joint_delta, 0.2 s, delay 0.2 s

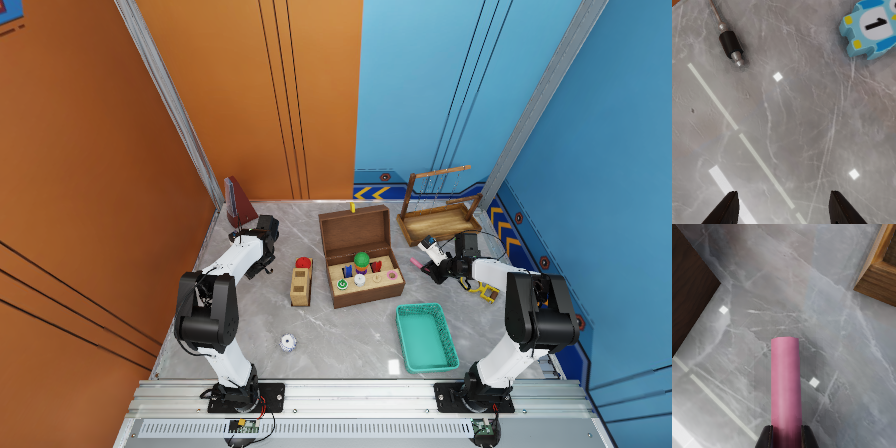R joints -3 98 52 -12 -26 -35, 385 -250 39, 47 42 -77, 64 -77 -3, 16. L joints -7 99 71 -50 -27 -53, 358 346 90, 23 43 -87, 78 -61 -10, 52. Camera -127 59 879, 65 1 -76, 0 -100 -1

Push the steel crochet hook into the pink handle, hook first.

R498493511499512503484 L613618539582402336499
